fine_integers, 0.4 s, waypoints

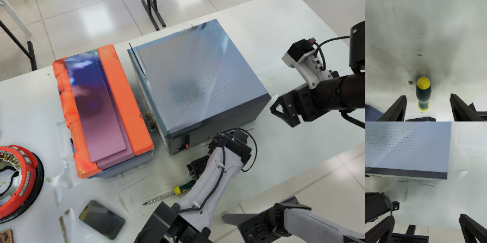R 254 -310 291, 45 5 -89, 9 -100 -1, 89. L 198 -65 32, -1 31 -95, -100 -4 0, 61. Camera 135 15 713, 37 -16 -91, -40 -92 0
25445,-30951,29110,-30226,-1259,-7186,8928,19802,-6525,3159,-21020,20100,3307,6072

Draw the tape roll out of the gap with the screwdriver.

25438,-30962,29119,-30229,-1273,-7191,9033,19424,-5583,1219,-20575,20052,3842,6026
